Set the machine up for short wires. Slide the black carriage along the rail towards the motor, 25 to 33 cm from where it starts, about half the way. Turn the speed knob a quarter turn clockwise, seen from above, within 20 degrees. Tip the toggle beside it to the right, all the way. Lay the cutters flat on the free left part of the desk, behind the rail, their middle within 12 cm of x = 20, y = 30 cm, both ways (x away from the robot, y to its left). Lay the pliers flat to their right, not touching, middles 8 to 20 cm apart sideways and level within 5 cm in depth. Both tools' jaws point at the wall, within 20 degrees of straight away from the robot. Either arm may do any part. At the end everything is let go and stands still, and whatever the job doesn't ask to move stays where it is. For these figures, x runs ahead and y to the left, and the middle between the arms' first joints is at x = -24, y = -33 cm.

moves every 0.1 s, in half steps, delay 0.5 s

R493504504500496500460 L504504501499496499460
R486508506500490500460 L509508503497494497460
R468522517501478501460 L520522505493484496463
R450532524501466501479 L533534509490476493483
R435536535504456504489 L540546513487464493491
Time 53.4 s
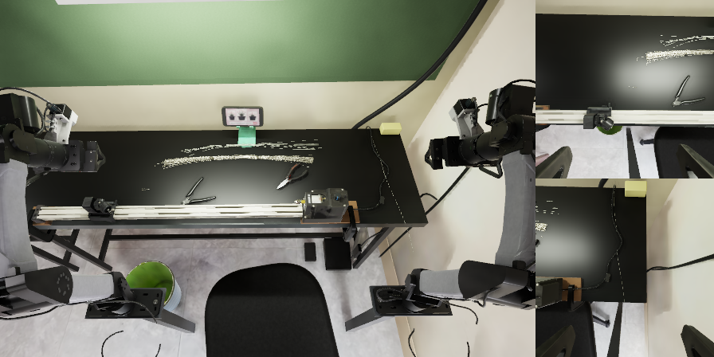C558 R608651366499590544600499504092 L384650363500587549600499502092

R426534541507448504500 L539548517487454493500
R422536545509446505500 L538550521487448493500
R420540548507444507500 L535550521487444493500
R418540547509442508500 L535550521487442493500
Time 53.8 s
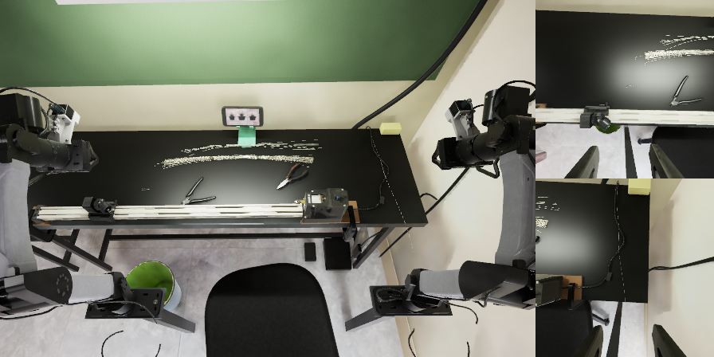C558 R605655367496591542599499510033 L388653363501589546600497505037

R418540547509442508500 L536550520487442493500
R415540544509442508500 L537552518487442493500
R415538544509440508500 L539554517487442493500
R414540543509440508500 L539554514486442492500
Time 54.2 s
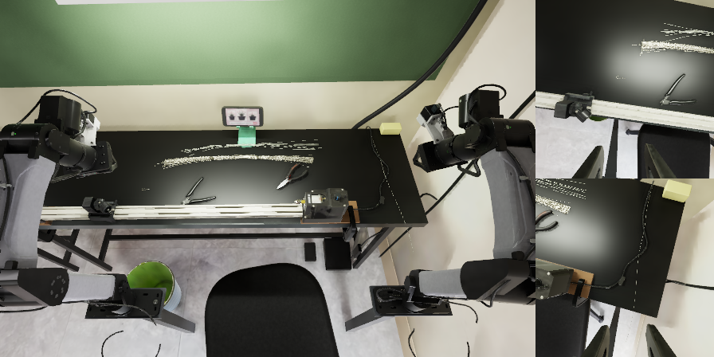C558 R596661371486591540595501531033 L395660365497592538598495519037

R415540541509440508500 L540554516484444493500
R414542537507440510500 L542554514484444493500
R414540537507440510500 L543550513486446495500
R414538537507442510500 L544544511487446493500
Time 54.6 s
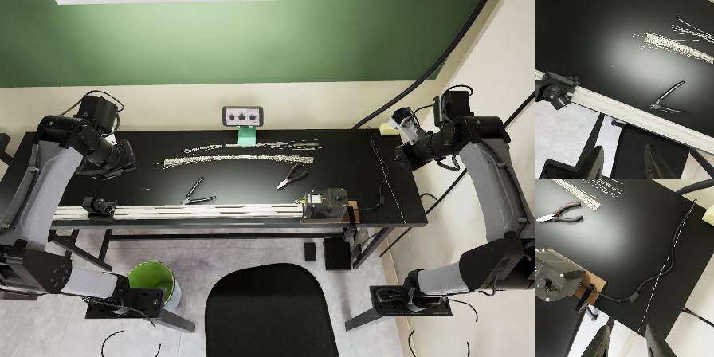C558 R584669377474590535583503555033 L402668367493596529591494542037

R412532538509442511500 L546540513488446495500
R412524541510440512500 L549540512488448492500
R414522540512440514500 L553544511487448491500
R415526533509440514500 L554546509484448488500
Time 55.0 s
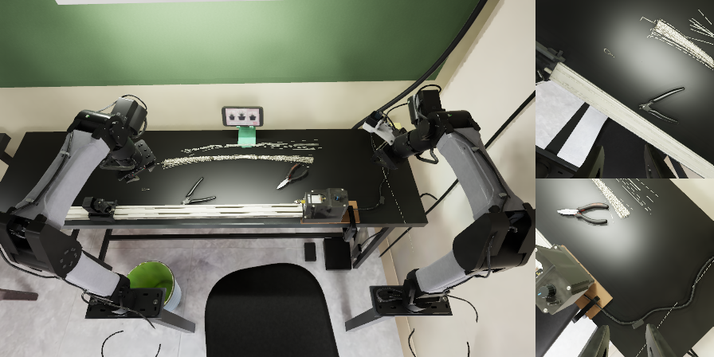C558 R573677382464589526565504576033 L409678369492598517578496563037

R416532526508440512500 L555548508484448488500
R417534521506440514500 L555548505484450488500
R420538516505440513500 L554548501484452488500
R425540507500444511500 L551544498484456488500
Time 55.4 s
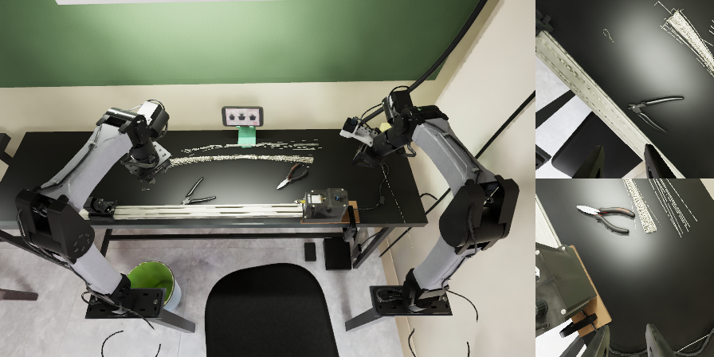C558 R560686389456589514540506592033 L417687371490599507559500581037

R431542498498444511500 L548542498484458488500
R439540487495448509500 L545540498485462489500
R444540481492452509500 L544538497485464489500
R451536476490456507500 L539534496487466491500
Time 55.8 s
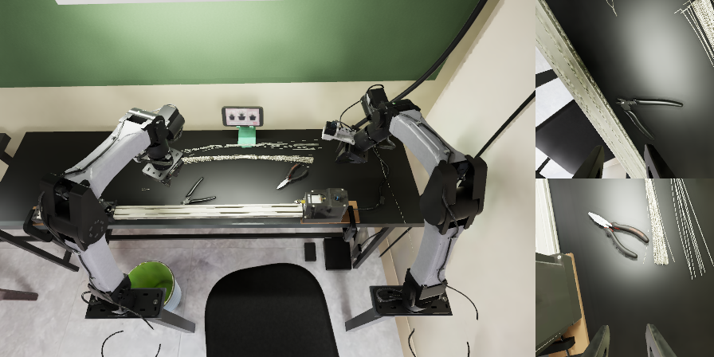C558 R550693394451587506517503599033 L423695372494600499541504591037

R457534473490460507500 L537532493486470492500
R471522470488470508500 L528522491487478493500
R475520468486474506500 L525522488486480495500
R476516470486476506500 L522520488487482496500
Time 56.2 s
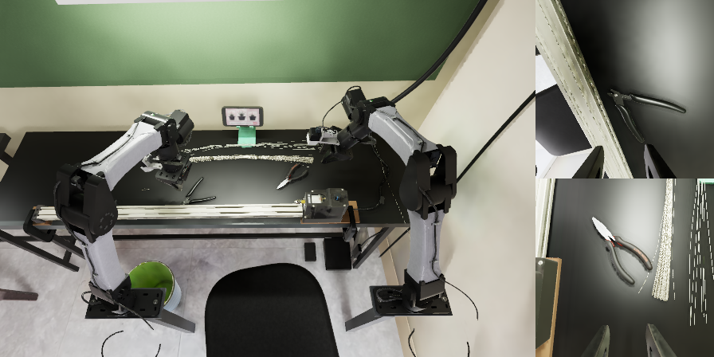C558 R540701399449586497492499600033 L428702373499600492524508597037

R476516470487478505500 L521518487487484496500
R476518467485480505500 L519518485487486496500
R480516465483482503500 L518518484487488496500
R482514470485484505500 L516518482487490496500
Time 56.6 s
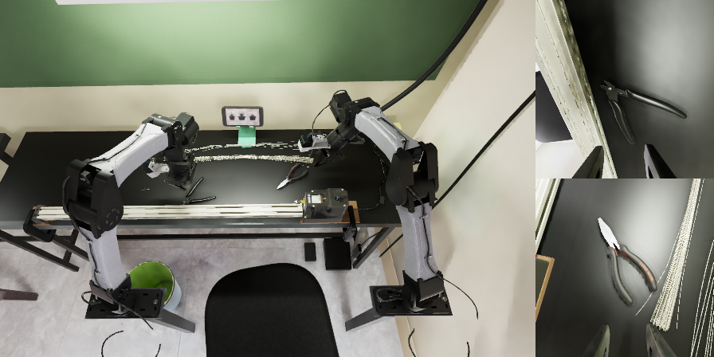C558 R534707399449586489475497597033 L432707373503599490511510599037

R486510468483488503500 L514516483487492499500
R487510466483488503500 L513518480486492498500
R483510468483486503500 L512520478484492499500
R485510467483488503500 L512518478484492499500
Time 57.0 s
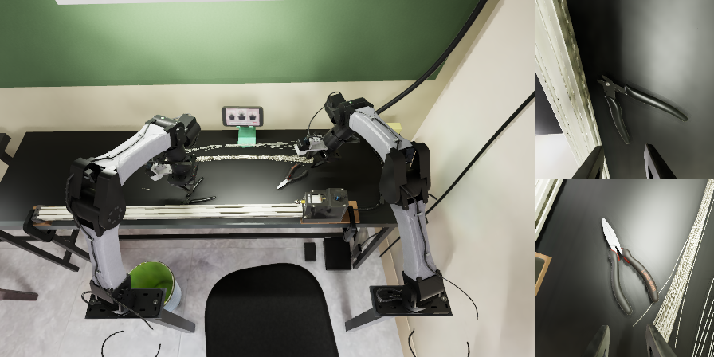C558 R532709400450586486467496594033 L434709374506599489505511599037

R487510466483490503500 L511516477486494501500
R492506465482492502500 L509514478487496499500
R493504466483494503500 L509510478487496499500
R493504466483494503500 L506510479487496499500
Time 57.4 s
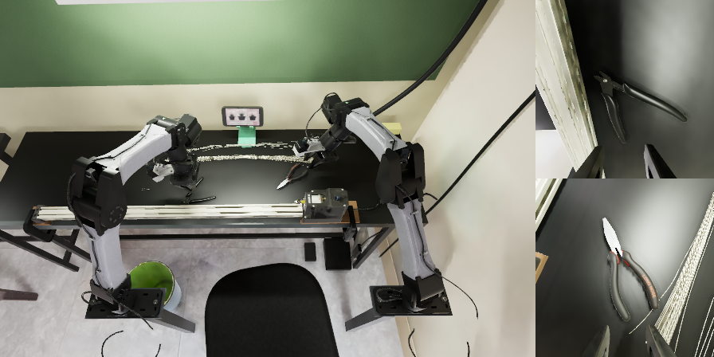C558 R530711400451586484462496593033 L435710374507599488502512599037

R493504466482496502500 L505510477487498502500
R493504466482496502500 L505510477487498502500
R493504466482496502500 L505510477487498502500
R495504468482496502500 L505510477487498502500
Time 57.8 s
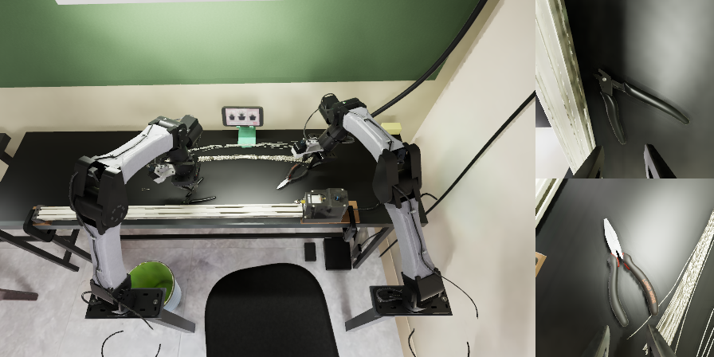C558 R529712400451586483459495591033 L436711374508599488500512599037

R495504468482496502500 L505510477487498502500
R493504469483496503500 L503510476487498502500
R493504469483496503500 L502508477489498500500
R493504469483496503500 L499504480490498502500
R493504469483496503500 L498502482492500500500
R493504469483496503500 L498502482492500500500
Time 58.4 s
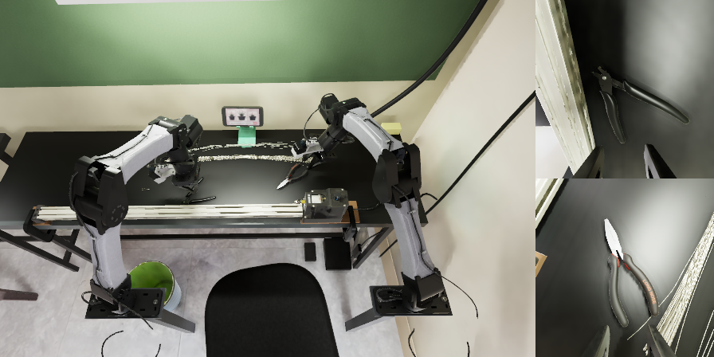C558 R529712400451586482459496591033 L436711374509599487499513599037

R493504469483496503500 L498502482492500500500
R496502472485498502500 L497502483490500502500
R496500477487498502500 L495502482490500502500
R499496486492498500500 L495502482490500502500
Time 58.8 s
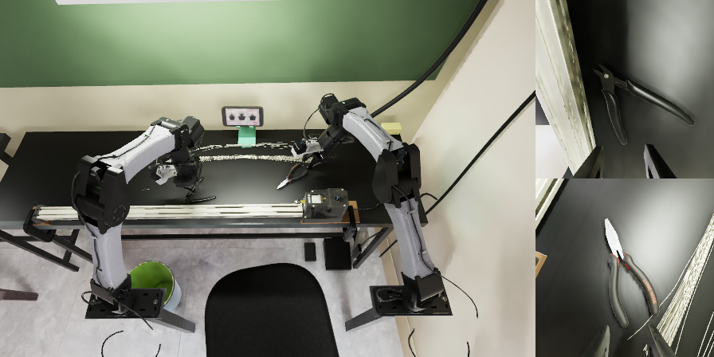C558 R529712400451586482459496591033 L437712374509599486499514599037

R500496492 L497500483493500502500
R501498493 L497500483493500502500
R503500491 L495500482493500502500
R501500493 L495500482493500502500
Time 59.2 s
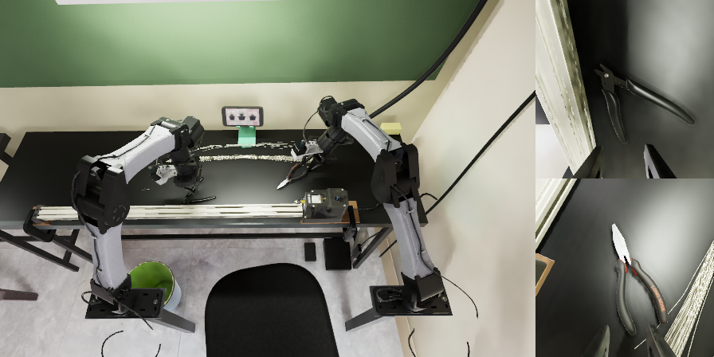C558 R528713397451584477458500591033 L437712374509599486499514599037

R501500493 L497500483493500502500
R501500493 L497500483493500502500
R501500493 L497500483493500502500
R501500493 L495500482493500502500
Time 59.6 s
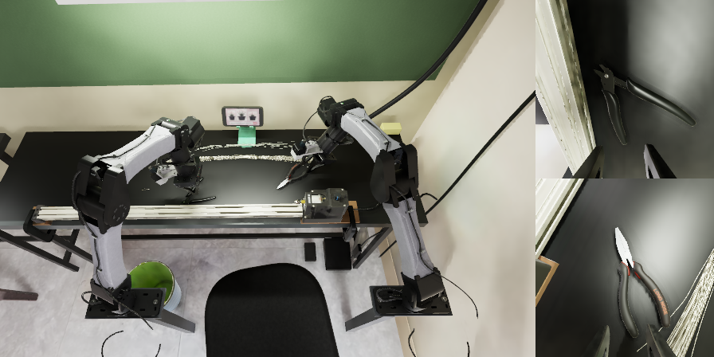C558 R528713397450583476457501590033 L437712374509599486498514599037

R503500494 L497500483493500502500
R501500496 L497500483493500502500
R501500496 L497500483493500502500
L497500483493500502500
L497500483493500502500
L497500483493500502500
L495500485493500502500
L495498490
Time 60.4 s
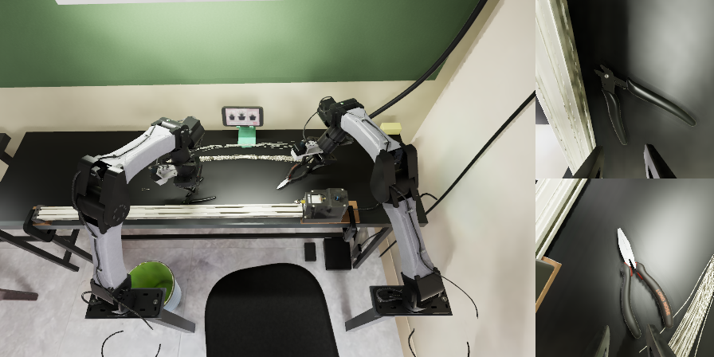C558 R528713396451583475457502590033 L437712374509599486499514599037

L497498494
L497500497
hold
hold
hold
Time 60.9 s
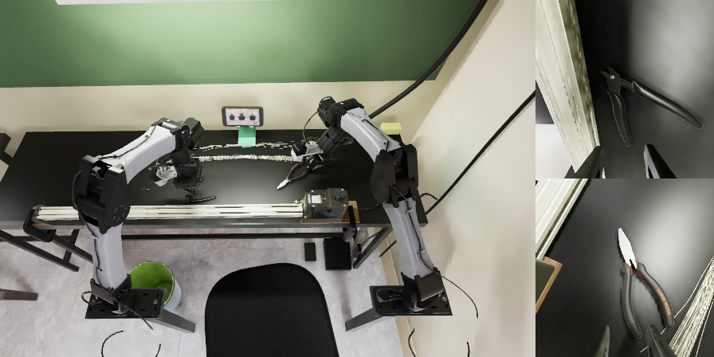C558 R528713396451583475457502590033 L437712372509598484499517599037

L498498496
L497498492
L498498490
L500496492
L500492497
L503490500
L501488501
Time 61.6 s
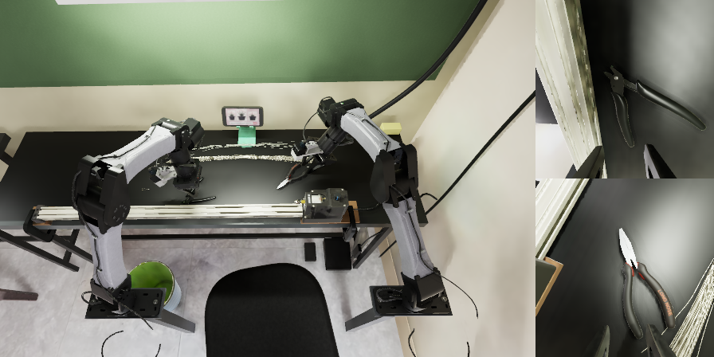C558 R528713396451583474457502590033 L437712371508598482498518598037

L503488503
L503488503
L503488503
L503488503
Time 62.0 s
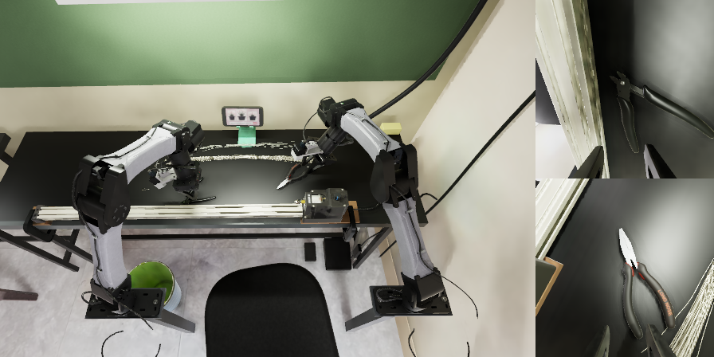C558 R528713396451583474457502590033 L436713370507598481498520598037

L503488503
L502488504
L500488503
L500488503
L500488503
L500490503
R499510499500500500505 L501500501
R497520497500500500505 L501510501
R493532496 L503526503
R491542495 L507530510508502497500
R492536500 L509526517510502495500
R489530506506500503500 L511524521511502494500
R490524510509502503500 L511526521510502495500
R490524510509502503500 L511532521510502495500
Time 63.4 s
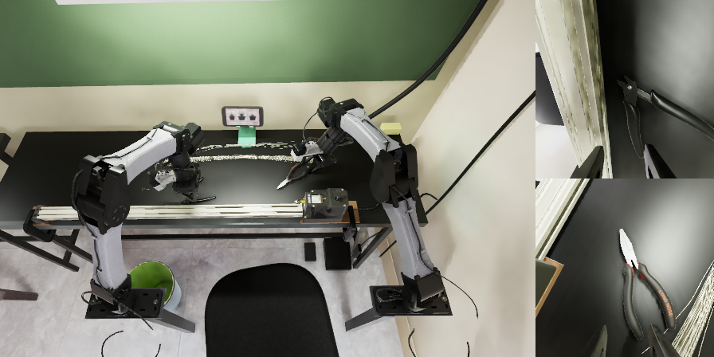C558 R528714395451583473457504590037 L435715367506597478498522597037

R493522507506502503500 L512534519510502495500
R492514509506502503500 L512540519510502495500
R492514509506504503500 L512546519508502497500
R493518507 L512550519506502497500
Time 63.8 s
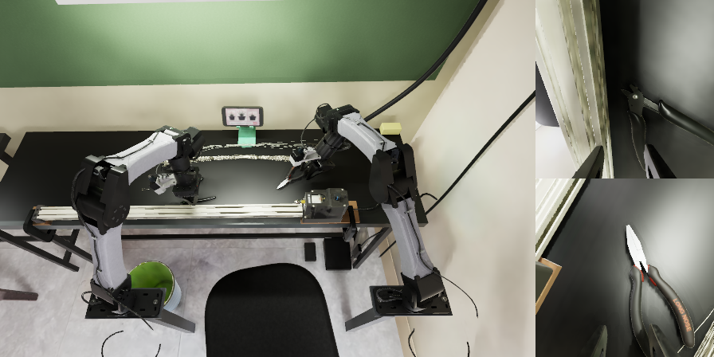C558 R527718393452583472456505590037 L435717367506597478498522598037

R493518504 L512552517506502497500
R493512507 L510554515
R496510507 L510554515
R496506507 L510554515
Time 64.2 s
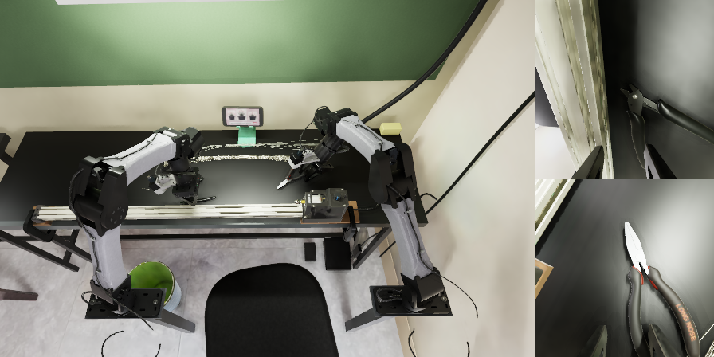C558 R527721393451583472455504589037 L435717367507598480499520598037

R496506507 L510554515
R497506506 L510554515
R497506506 L510554515
R497506506 L510554515
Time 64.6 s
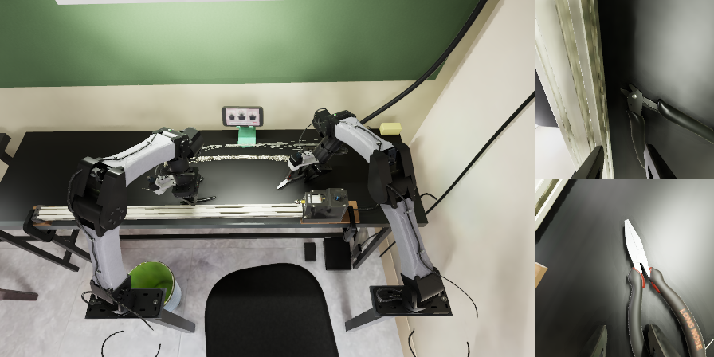C558 R526723393451583473455503589037 L435717367507598481499520598037

R497506506 L510554515
R497506506 L510554515
R497506506 L510554515
R497504506 L510554515
R499506504 L510554515
R502504504 L510554515
R504506504 L510554515
R500500500500500500500 L500500500500500500500
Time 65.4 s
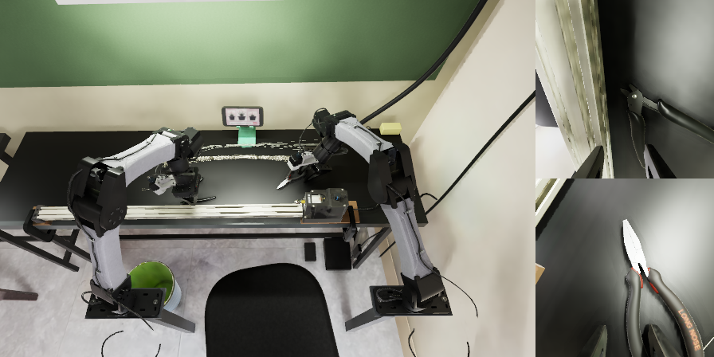C558 R526723393451583473455503589037 L435717367507598481499519598037

hold
hold
hold
L503502508501500499495
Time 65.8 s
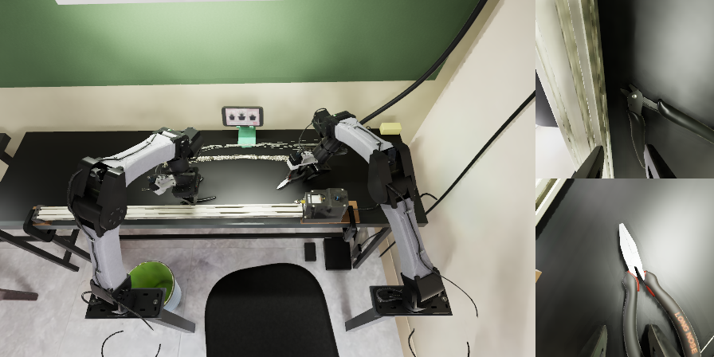C558 R525723393449582473456502590037 L435717367507598481499519598037

L505500515503498500495
L508500521
L509502528504496498500
L510502531504496498500
L508514524
L506522520
L505524515
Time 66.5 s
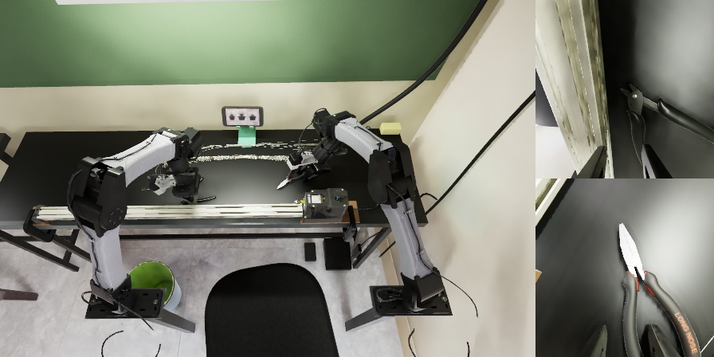C558 R525723393449582473456502590037 L435717367508598481498519598032

L506522517
L506520517
L506520517
L506520517
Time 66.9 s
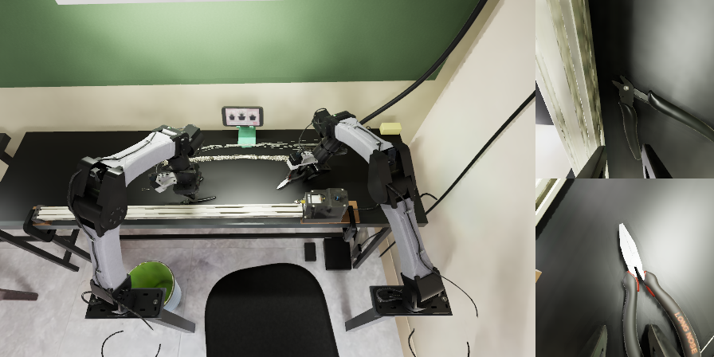C558 R525723393449582473456502590037 L436716369508598482497518598032

L506520517
L506520517
L506516517
L505506515
L505496513
L503494511
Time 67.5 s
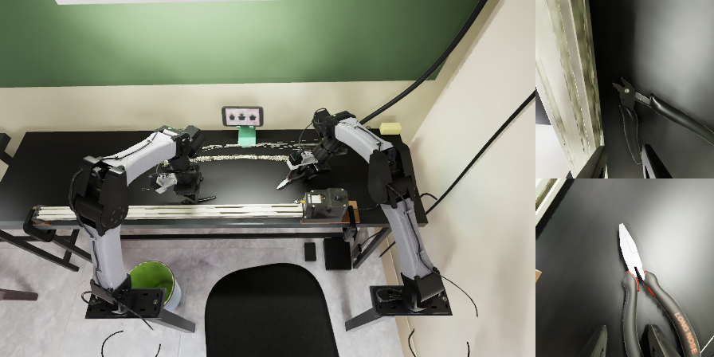C558 R525723393449582473456502590037 L436717368508598482497518598032

L503494508
L503494508
L502494507
L502494507
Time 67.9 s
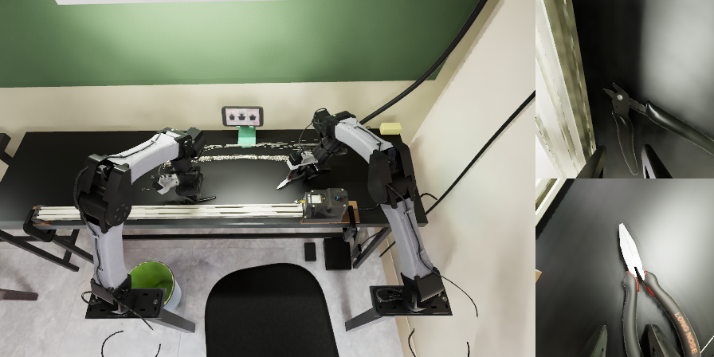C558 R525723393449582473456502590037 L437720369508598481496519598032

L502494507
L502494507
L502494507
L502494507
L502496507
L502496504
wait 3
L499506499
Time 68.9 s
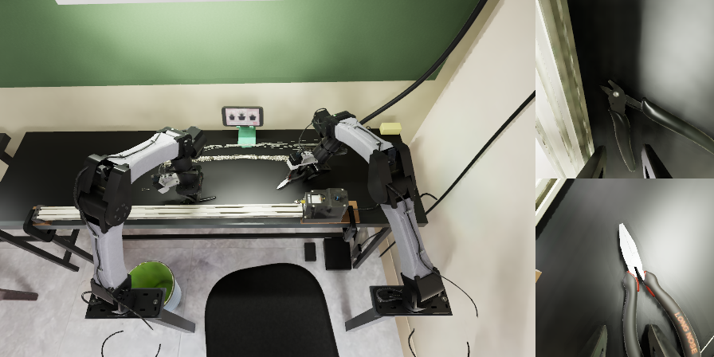C558 R525723393449582473456502590037 L437719370508598482497518598032

L500512497
L500518497
L498522493
L497524489
L495530485
L497532483
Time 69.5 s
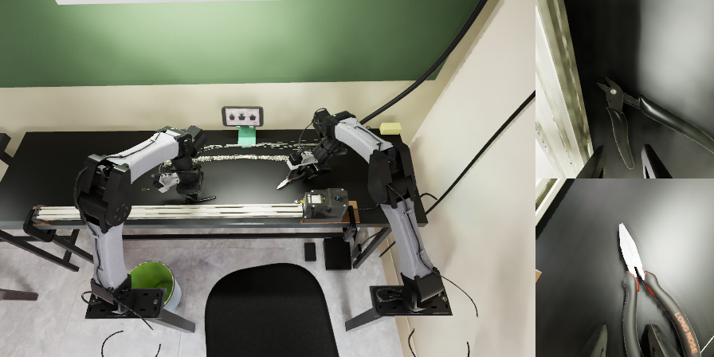C558 R525723393449582473456502590037 L437719371509598483497517598032

L497530483
L497528483
L497522483
L497520483
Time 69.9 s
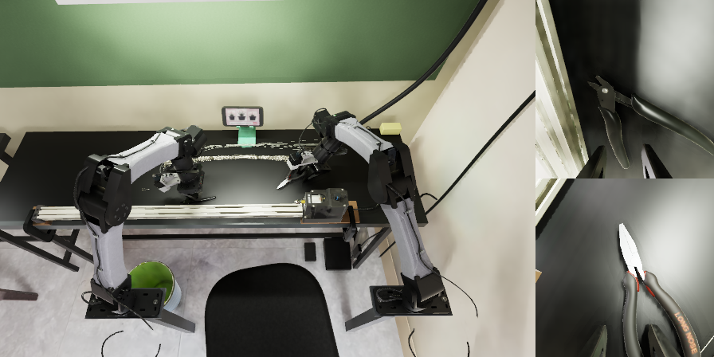C558 R525723393449582473456502590037 L438720372510598485497515599032

L497518483
L497518483
L495518482494502503500
L495518482494502503500
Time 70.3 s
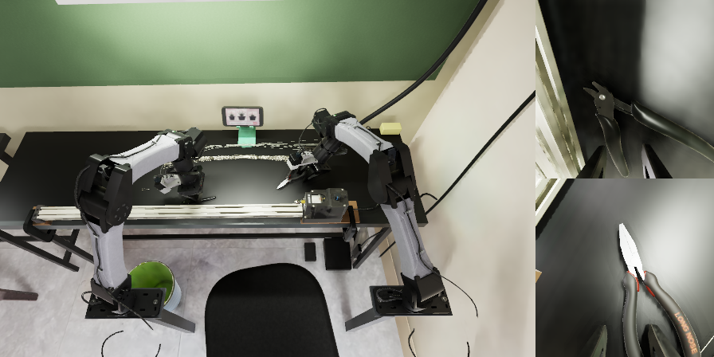C558 R525723393449582473456502590037 L438722372510598485496515599032

L495518482494502503500
L497516483494502503500
L497516483494502503500
L497512486
L495510487
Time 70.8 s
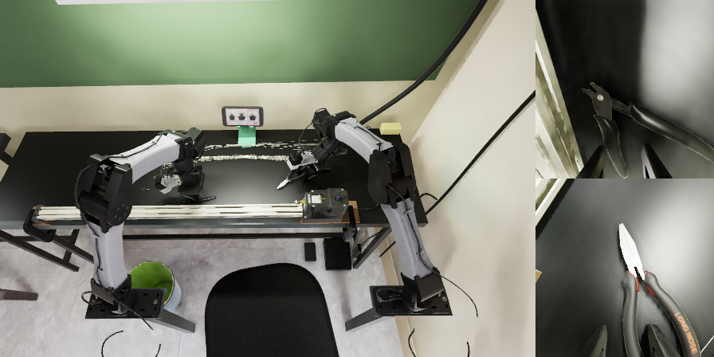C558 R525723393449582473456502590037 L438722372510598486496515599032

L495510487
L495510487
L495510490
L495510490
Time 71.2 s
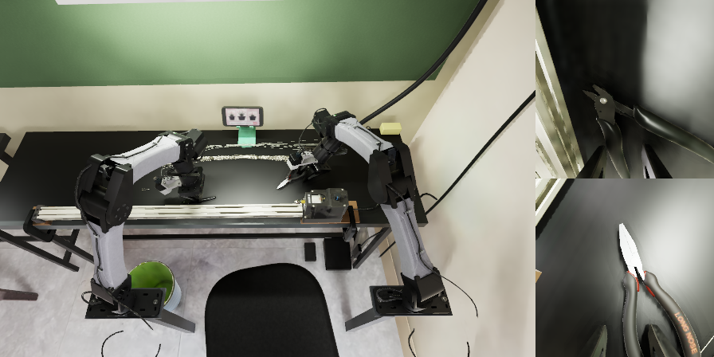C558 R525723393449582473456502590037 L438723371509598485497515599032

L495510490
L495510490
L495510490
L495510490
L495510490
L495510490
L495508490
L495508490
L495510490
R500500500500500500492 L495508490496500502492
R500500500500500500492 L495508490496500502492
R500500500500500500484 L495508487496500502484
R500500500500500500484 L495508487496500502484
R500500500500500500485 L494506486494500503487
R503500497499500499489 L494504486493500502490
R504500496497500497491 L494504486493500502495
R504502496497500497491 L494504486493500502495
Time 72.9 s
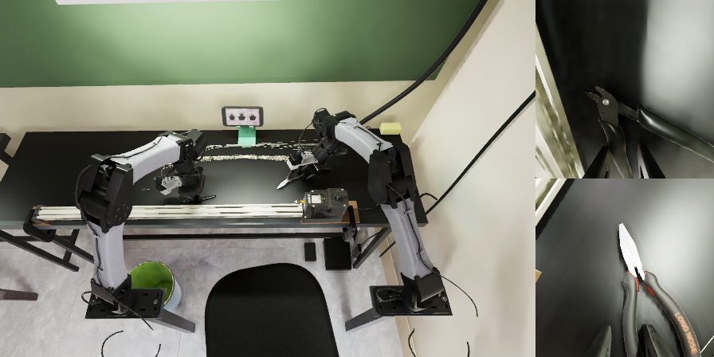C558 R525723393449582473456502590027 L438723371510598486497515599022

R504502496497500497495 L494504486493500502495
R504500496497500497495 L494504486493500502490
R504488496497500497495 L494498497493500502490
R504474496 L495492512494500503490
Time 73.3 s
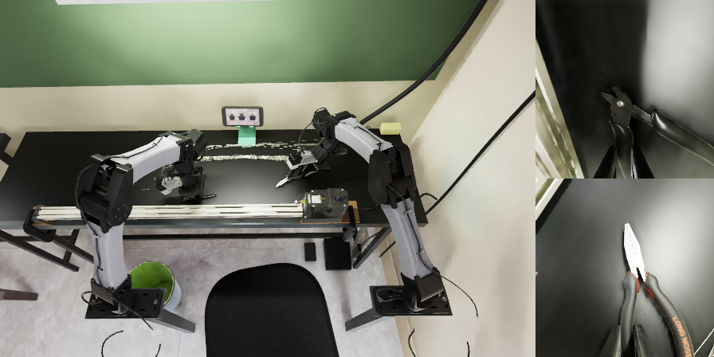C558 R525723394448582474456501590012 L438724372510599486497514599013

R498440493497506497490 L492460520494510503490
R491408495499510499490 L491428527496520502490
R476388494499520501490 L480400525500530500490
R463370493502530504490 L465378517503534500490
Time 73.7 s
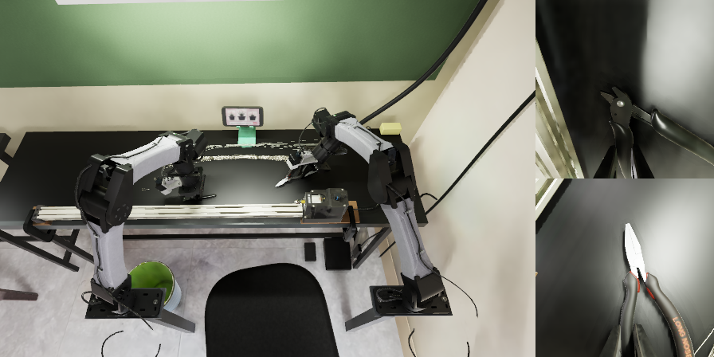C558 R525723394448582474456501590012 L438724372510599486497514599013

R452380490504534504490 L444392505501536501490
R446398491506536505490 L432408500500536503490
R443438496507536507490 L425436504503534503490
R446470505509534505490 L427454511507532504490
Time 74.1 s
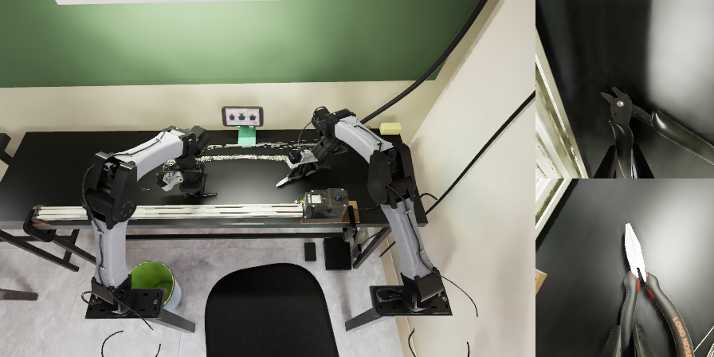C558 R524719393450583473459505591012 L439719374509598482504518598013

R458478518510526507490 L440464515510526504490
R461472527516522509490 L448470517510522504490
R463462531519520512490 L454476514510518504490
R467462527517518511490 L455478513510516504490
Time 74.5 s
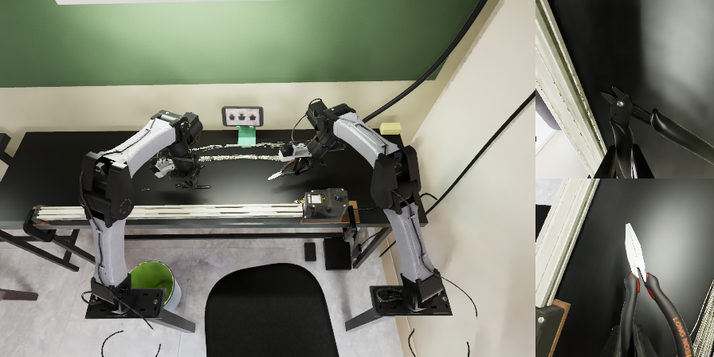C558 R517708389448583479472508596012 L433710375508597477518521596013

R467454524517512514490 L458480513509512505490
R468448525519510515490 L461480516512510505490
R471448525517510514490 L464480518512510505490
R471448522517510514490 L464484518512510505490
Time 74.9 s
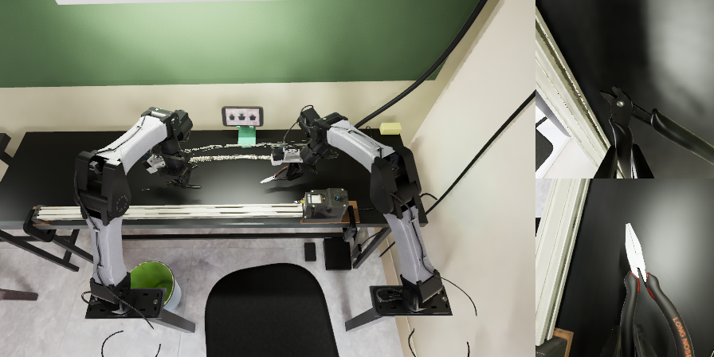C558 R513713387449584482483511598012 L427710376507597477528521594013

R474448522519508512490 L467482521513508504490
R475448521519506512490 L470482521513506504490
R474446522519506512490 L471482522514506505490
R478444523517506514490 L475480524514506505490
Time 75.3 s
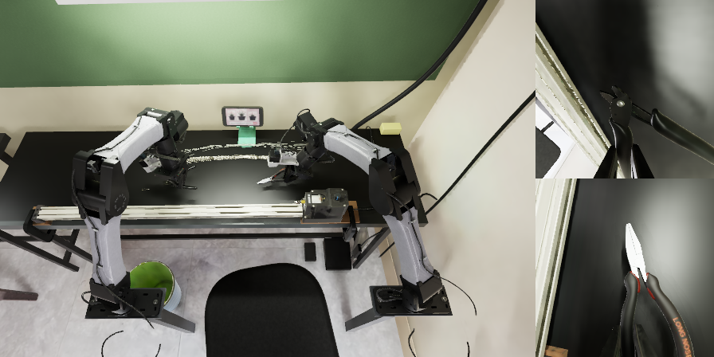C558 R511715387449584484487511599012 L424711376506597475531522592013

R481442523517504514490 L477480525514504505490
R484442523517504514490 L478478526516504504490
R484440523519502515490 L478478526516502504490
R484440523517502514490 L480478525514502505490
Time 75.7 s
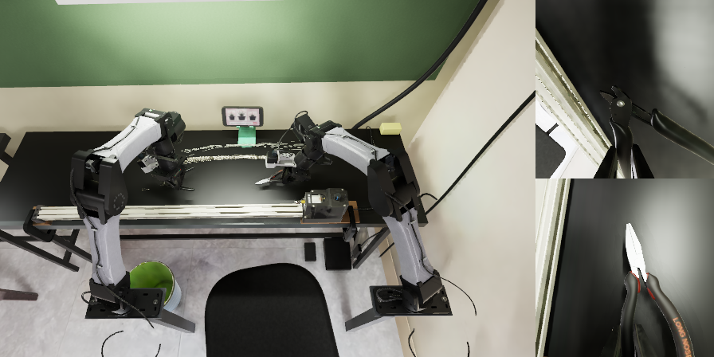C558 R509716386449585486490511599012 L422711376505596474534523591013

R484440523517502514490 L481478526514502505490
R482438525517502514490 L481478526514502505490
R484440523517502514490 L481478526514502505490
R482438525517502514490 L481478526514502505490
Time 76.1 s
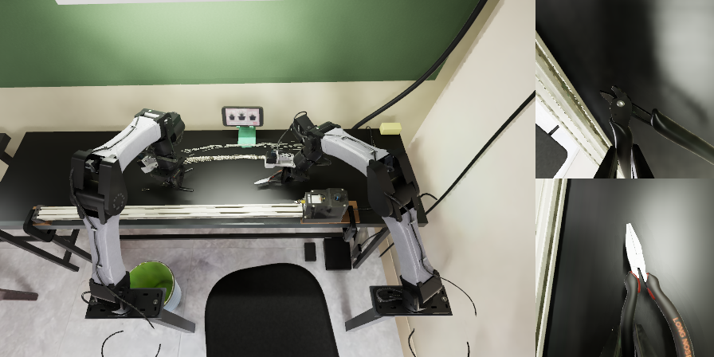C558 R509717386449585486491511599012 L422712375505596474535523591013

R484440523517502514490 L481478526514502505490
R484440523517502514490 L482478525516502504490
R482438525517502514490 L489478523514502502490
R484440523517502514490 L498480517511500500490
R484440523519500515490 L501480514511500500490
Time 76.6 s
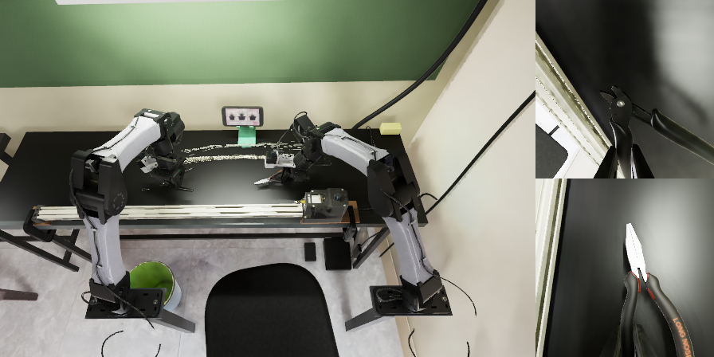C558 R509717386449585486492511599012 L421712375505596474535523591013

R482440525519500515490 L502480513510500498490
R484440523517500514490 L502480513510500498490
R484440523517500514490 L502480513510500498490
R484440523517500514490 L502480513510500498490
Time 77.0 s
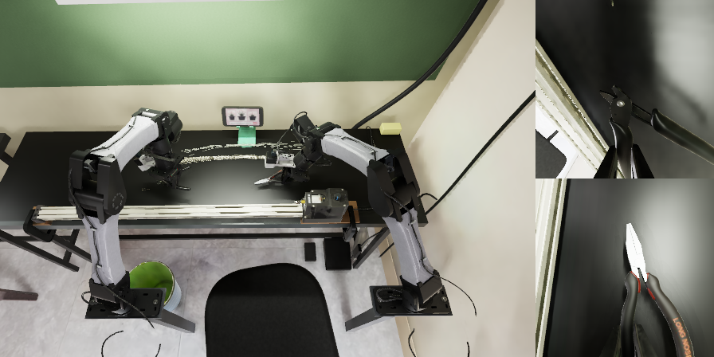C558 R509717386449585486492511599012 L419712377502597476535522591013

R484440523517500514490 L502480513510500498490
R484438523517500514490 L502480513510500498490
R484438523517500514490 L502482510510500498490
R484442523517500514490 L502486507507500498490
R485450522516500512490 L500494503
R485454522515500511490
R487454520515500511490
R487454520515500511490
